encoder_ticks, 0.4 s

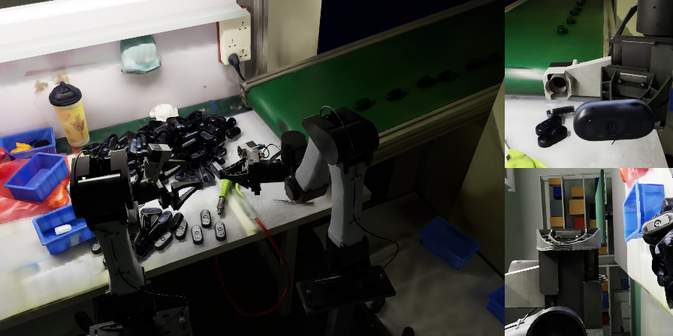R joints 12 100 25 74 -67 91, 288 -10 148, 19 98 -2, -5 -1 -100, 2. L joints 1 92 21 69 76 0, 284 71 166, 26 -97 -1, -97 -26 2, 83. Camera -576 127 935, 73 -18 -66, -24 -97 0
2189,3191,2335,2885,1284,3085,2,2061,3097,2291,2836,2914,2051,83

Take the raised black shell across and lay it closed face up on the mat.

2187,3163,2324,2875,1293,3073,0,2059,3092,2294,2833,2898,2056,84
